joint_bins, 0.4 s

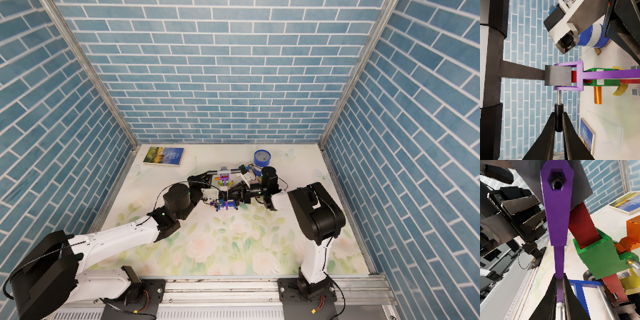R joints 20 112 49 49 -77 20, 312 -16 142, -13 99 -5, 82 8 -56, 9. L joints -43 81 39 33 -19 82, 353 51 225, 90 -40 -14, -17 -2 -99, 11. Camera -53 -58 801, 64 -1 -77, -1 -100 1

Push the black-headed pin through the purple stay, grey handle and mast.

128 128 128 130 129 129 0 122 135 134 129 122 127 0
